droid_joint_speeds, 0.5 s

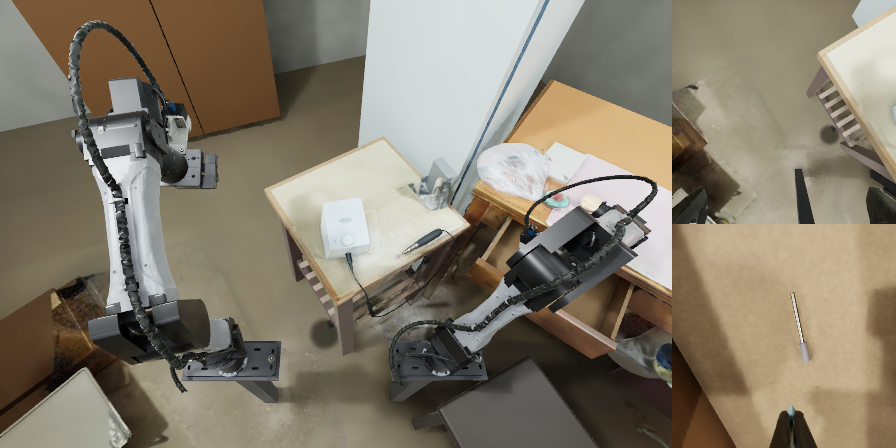R joints -60 103 73 -59 -1 -98, 168 -508 61, 3 1 -100, 62 -79 1, 4. L joints 14 76 98 -83 5 12, 274 283 308, 48 3 -88, 2 -100 -3, 93. Camera -171 6 835, 54 -1 -84, 0 -100 1

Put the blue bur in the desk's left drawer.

[-0.01, 0.03, -0.06, 0.08, -0.01, -0.05, 1.00, 0.00, 0.00, 0.00, 0.00, 0.00, 0.00, 0.00]
